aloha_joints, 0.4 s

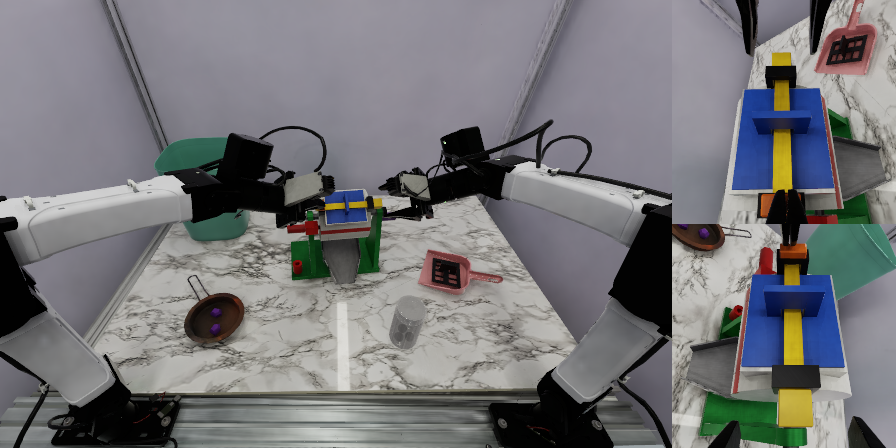R joints 25 95 83 -29 -41 -73, 364 -114 255, 26 83 -49, 80 11 60, 60. L joints -42 92 78 -15 16 49, 332 39 268, 45 -76 -46, -80 -12 -59, 0. Camera -176 7 636, 77 -1 -64, 0 -100 1
[-0.728, 1.600, 1.357, -0.261, 0.287, 0.859, 0.00, 0.435, 1.661, 1.444, -0.501, -0.716, -1.267, 0.64]

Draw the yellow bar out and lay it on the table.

[-0.718, 1.650, 1.343, -0.269, 0.251, 0.851, 0.00, 0.457, 1.688, 1.444, -0.444, -0.691, -1.234, 0.62]
